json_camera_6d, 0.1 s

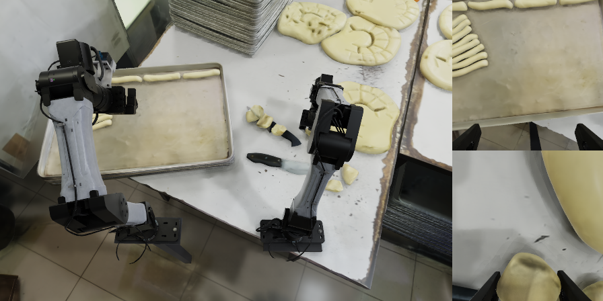R 326 -72 1037, 14 41 90, 94 22 -25, 56. L -295 -124 752, 2 -1 100, 100 0 -2, 94. Camera 925, -1 -46 -89
{"right": {"position": [0.326, -0.072, 1.037], "rotation": [0.302, -0.883, 0.358, 0.942, 0.220, -0.251], "gripper": 0.056}, "left": {"position": [-0.295, -0.124, 0.752], "rotation": [-0.004, -1.000, -0.012, 1.000, -0.004, -0.024], "gripper": 0.094}}

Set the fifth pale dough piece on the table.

{"right": {"position": [0.323, -0.076, 1.045], "rotation": [0.283, -0.894, 0.348, 0.950, 0.211, -0.231], "gripper": 0.054}, "left": {"position": [-0.295, -0.124, 0.752], "rotation": [-0.004, -1.000, -0.012, 1.000, -0.004, -0.024], "gripper": 0.095}}
